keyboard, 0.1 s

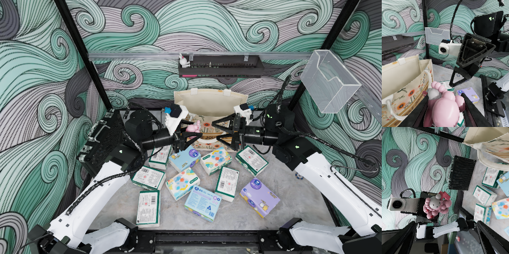R 91 490 390, -93 21 29, 26 96 11, 93. L 17 482 388, 93 12 36, 37 -9 -92, 47. Camera 880, 0 77 64, 100 0 0

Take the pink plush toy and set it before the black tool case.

R> d9 r2 s3 L> a12 f9 s1 k1 q1 j2 x5
